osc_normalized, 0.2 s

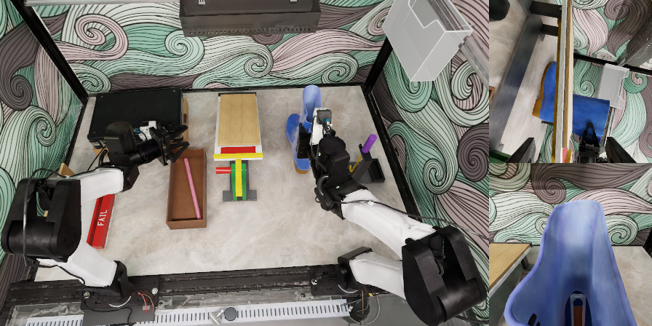R 372 -229 220, 99 1 -17, 1 -100 0, 50. L 396 132 171, 56 -80 -22, 25 -8 96, 58. Camera -124 -23 853, 52 -2 -85, -5 -100 -1

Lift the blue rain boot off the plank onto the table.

[-0.001, -0.001, -0.002, 0.000, 0.000, 0.000, 0.81, 0.000, 0.000, 0.000, 0.000, 0.000, 0.000, -0.24]
